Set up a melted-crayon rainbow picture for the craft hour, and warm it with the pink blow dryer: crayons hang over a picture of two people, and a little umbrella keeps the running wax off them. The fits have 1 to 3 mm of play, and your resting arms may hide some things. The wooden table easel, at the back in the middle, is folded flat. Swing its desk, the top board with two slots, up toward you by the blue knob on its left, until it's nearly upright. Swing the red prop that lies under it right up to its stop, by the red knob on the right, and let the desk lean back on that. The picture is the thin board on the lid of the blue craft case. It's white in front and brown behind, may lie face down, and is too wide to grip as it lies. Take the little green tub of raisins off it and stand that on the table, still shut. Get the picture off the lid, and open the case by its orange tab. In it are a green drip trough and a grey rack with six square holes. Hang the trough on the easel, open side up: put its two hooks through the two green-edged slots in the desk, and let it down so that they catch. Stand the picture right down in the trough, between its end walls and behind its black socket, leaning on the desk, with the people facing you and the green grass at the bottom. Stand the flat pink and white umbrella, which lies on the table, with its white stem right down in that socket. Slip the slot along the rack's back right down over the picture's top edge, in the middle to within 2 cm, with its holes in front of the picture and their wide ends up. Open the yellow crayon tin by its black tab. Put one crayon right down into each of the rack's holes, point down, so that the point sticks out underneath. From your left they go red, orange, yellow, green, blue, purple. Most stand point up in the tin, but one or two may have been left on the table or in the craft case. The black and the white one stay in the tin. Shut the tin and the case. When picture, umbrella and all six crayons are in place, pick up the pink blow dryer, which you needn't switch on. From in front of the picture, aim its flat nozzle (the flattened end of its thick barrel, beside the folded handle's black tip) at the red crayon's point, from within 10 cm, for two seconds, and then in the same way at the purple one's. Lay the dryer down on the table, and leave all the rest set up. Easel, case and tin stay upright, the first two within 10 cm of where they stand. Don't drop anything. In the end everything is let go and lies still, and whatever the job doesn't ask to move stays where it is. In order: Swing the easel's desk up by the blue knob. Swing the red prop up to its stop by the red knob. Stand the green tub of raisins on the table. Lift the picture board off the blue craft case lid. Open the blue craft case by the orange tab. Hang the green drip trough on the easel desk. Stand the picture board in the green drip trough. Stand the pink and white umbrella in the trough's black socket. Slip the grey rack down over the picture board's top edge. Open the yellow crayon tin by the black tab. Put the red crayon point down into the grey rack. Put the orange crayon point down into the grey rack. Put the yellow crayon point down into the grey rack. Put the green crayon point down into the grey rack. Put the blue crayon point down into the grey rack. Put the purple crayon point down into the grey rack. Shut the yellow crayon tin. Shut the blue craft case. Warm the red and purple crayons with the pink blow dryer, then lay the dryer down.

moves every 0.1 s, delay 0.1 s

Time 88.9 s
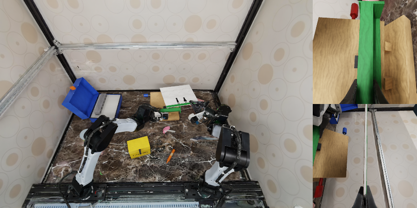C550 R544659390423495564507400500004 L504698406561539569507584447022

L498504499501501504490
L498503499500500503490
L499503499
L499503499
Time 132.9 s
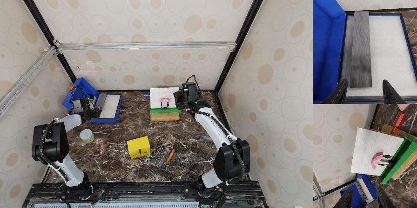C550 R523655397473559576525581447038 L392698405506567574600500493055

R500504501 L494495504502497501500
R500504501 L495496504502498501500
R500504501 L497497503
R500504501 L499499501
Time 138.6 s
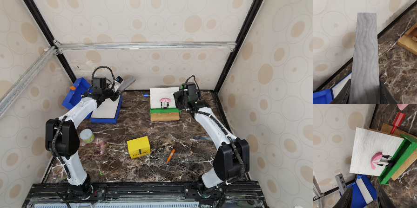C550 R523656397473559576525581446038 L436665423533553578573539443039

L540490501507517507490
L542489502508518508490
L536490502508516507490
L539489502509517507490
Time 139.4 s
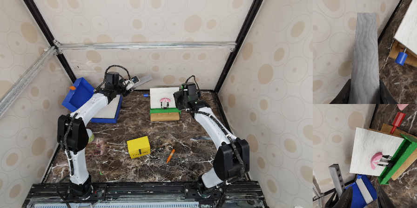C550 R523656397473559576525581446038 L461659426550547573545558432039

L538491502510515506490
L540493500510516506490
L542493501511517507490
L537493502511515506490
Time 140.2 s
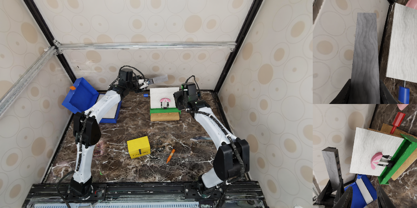C550 R523656397473559576525581446038 L484655430563539568520576438039

L535499498509513506490
L532499499508512505490
L527502497507511504490
L519503496504509503490
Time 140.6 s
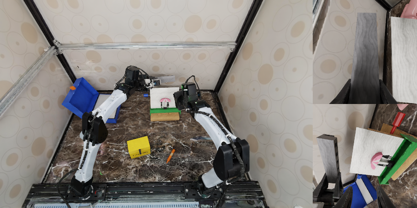C550 R523656397473559576525581446038 L494653431568535565509583445039

L512507496502507502490
L508509496501505501490
L507511496501504501490
L507513497501504501490
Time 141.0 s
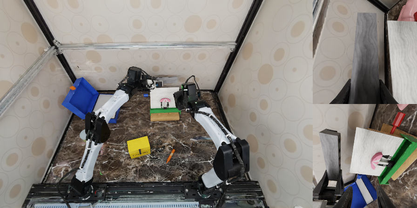C550 R523656397473559576525581446038 L497655431570535563505585447039

L508512497501504500490
L508510497502504499490
L508511497502504499490
L508509497501504499490
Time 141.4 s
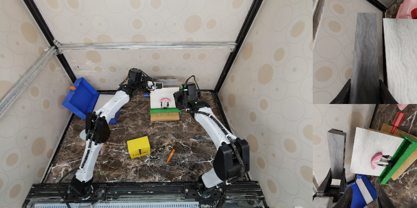C550 R523656397473559576525581446038 L497658431569536562503585447039

L507502496502503499490
L507498496502503498490
L507499496502503498490
L506499496501503499490
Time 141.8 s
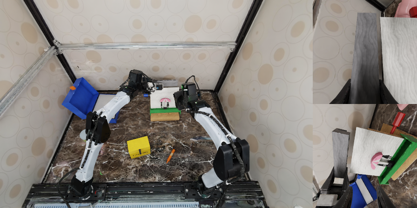C550 R523656397473559576525581446038 L498660431570536562503585447039

L505499497501503499490
L505498497501503499490
L503498497
L502499498
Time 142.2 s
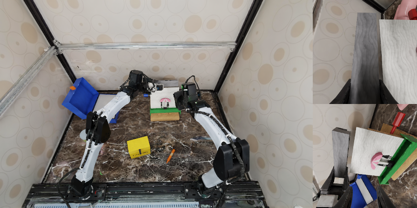C550 R523656397473559576525581446038 L499660431571535561503585447039

hold
L500498500
L500497500
L500497500
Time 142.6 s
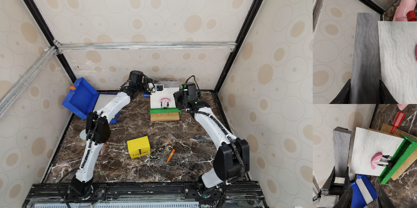C550 R523656397473559576525581446038 L500660430572535560502585447039

L499498500
L499498500
L499498500
L499498500
L500498500
L500501500499500499490
L500505500
L500508500498500498490
L500512500
L500512500
L500510501
L500508501
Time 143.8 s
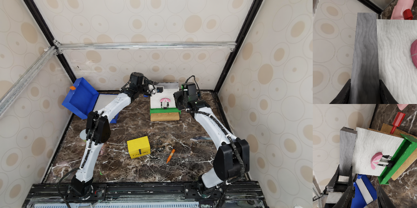C550 R523656397473559576525581446038 L500664430572536559502584446039

L499509501
L499512499
L498515498499498500490
L498517497499498500490
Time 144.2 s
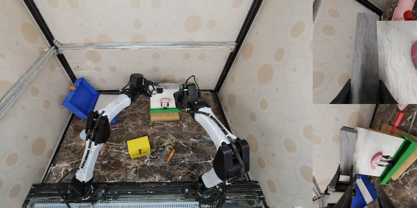C550 R523656397473559576525581446038 L500664430574533559503586449039

L498520496499498501490
L497518497498498501490
L495517497498497502490
L494517497497497502490
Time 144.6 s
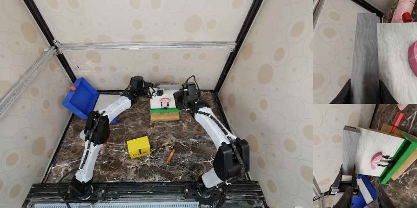C550 R523656397473559576525581446038 L502666428575530559504587451039

L494517497496497503490
L494519495495497503490
L495521492494497503490
L495520493494497504490
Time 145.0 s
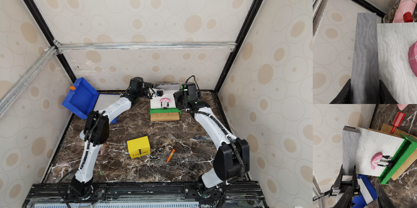C550 R523656397473559576525581446038 L501666428575527561505589454039

L495520493493498504490
L495520494492498504490
L495520493492498504490
L495520493492499504490
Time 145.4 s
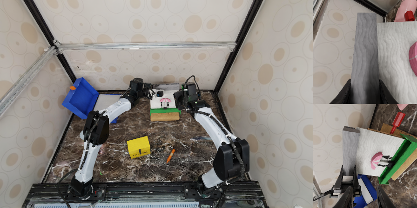C550 R523656397473559576525581446038 L501666428574526562506589455039

L495520493492499504490
L496519494491499504490
L497519495492499504490
L498516496493500503490
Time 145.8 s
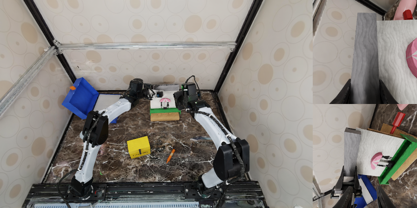C550 R523656397473559576525581446038 L500668427573528562505588453039

L499511498496500502490
L499501501
L500501501
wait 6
L500501501500500500518
